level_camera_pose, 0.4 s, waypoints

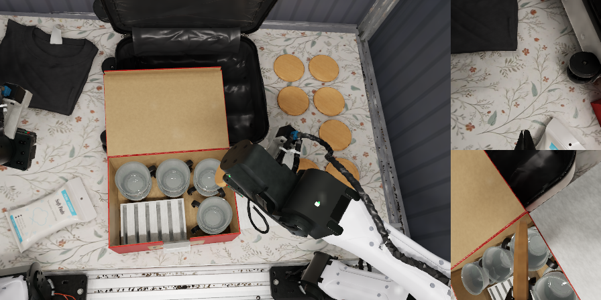R 107 655 214, -21 83 52, 80 45 -40, 7. L -311 704 278, 13 83 55, 98 -1 -22, 0. Camera 886, 11 93 36, 99 -12 0
R527664304479583552580545460007 L422676319513583555598499478000

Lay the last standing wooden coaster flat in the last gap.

R550664319493568573544568441000
